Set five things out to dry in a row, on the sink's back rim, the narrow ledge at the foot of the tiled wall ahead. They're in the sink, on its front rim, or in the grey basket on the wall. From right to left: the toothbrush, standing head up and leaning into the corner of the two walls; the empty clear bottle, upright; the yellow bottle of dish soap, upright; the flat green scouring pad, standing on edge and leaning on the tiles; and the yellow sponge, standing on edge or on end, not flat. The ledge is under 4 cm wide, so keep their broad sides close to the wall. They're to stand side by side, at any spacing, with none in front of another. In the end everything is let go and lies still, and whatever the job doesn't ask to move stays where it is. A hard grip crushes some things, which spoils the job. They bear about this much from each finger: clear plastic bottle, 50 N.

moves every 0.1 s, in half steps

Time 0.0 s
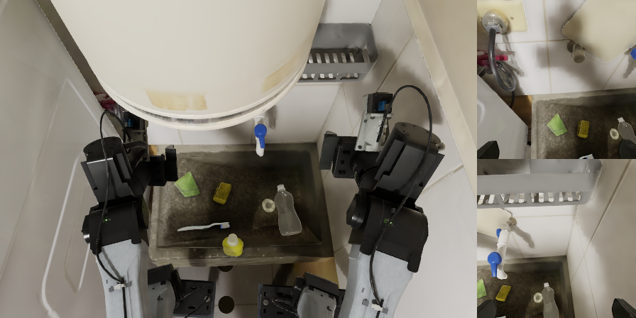C564 R555632330507553585600497494092 L454654335504555584600499496092

R482524498496500501500
R464548494489500502500
R455562492487502503500
R457560490489508504500
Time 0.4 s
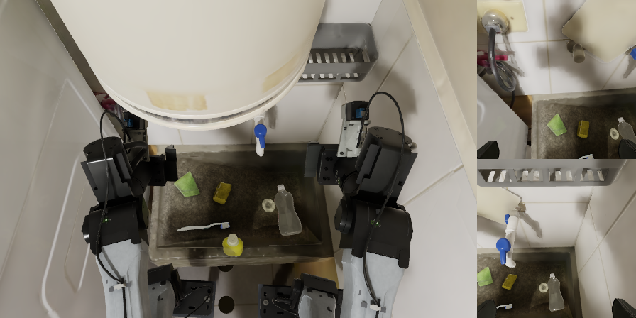C564 R548639329502558581600498499092 L454655335504555584600499496092

R461560489489512504500
R465560490489514504500
R467560491489514504500
R467560491491514504500
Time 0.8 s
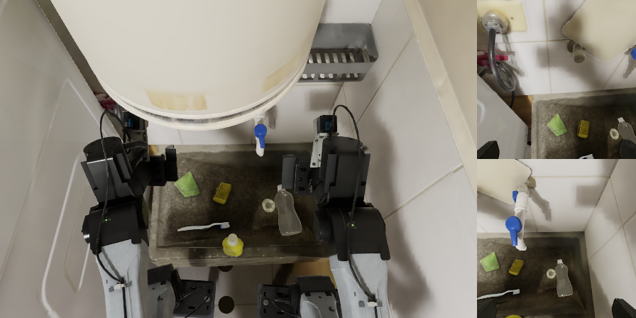C564 R538653327501566575600498500092 L454655335504555584600499496092

R467558491491514504500
R465558490493516505500
R465558490493516505500
R465560490491516504500
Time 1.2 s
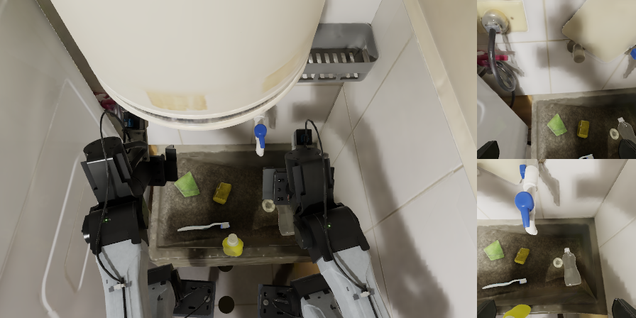C564 R530664324501572570600499499092 L454655335504555584600499496092

R466562488491516504500
R464562488493514505500
R464560488493514505500
R462560485493514505500
